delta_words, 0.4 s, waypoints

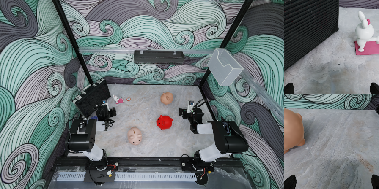R 377 783 533, 3 42 91, 100 -2 -3, 98. L -270 797 533, -19 49 85, 98 3 21, 98. Camera 868, 1 75 66, 100 -2 0

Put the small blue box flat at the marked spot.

L left 19 up 2 near 25 tipnear 8 tipright 2
